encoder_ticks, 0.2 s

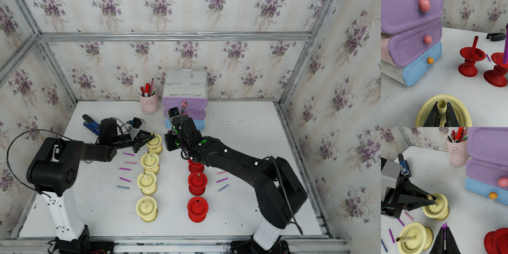R joints 42 97 69 -6 4 16, 379 18 182, 67 49 -55, 48 -86 -18, 3. L joints -8 111 54 34 54 21, 428 105 105, 40 -88 -25, -91 -42 1, 10. Camera -139 -54 861, 63 -1 -77, -1 -100 1
2522,3153,2835,1980,2098,2229,3,1954,3312,2667,2432,2665,2282,10

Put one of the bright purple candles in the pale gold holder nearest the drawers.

2529,3174,2830,2091,2072,2131,0,1953,3310,2663,2428,2665,2286,5
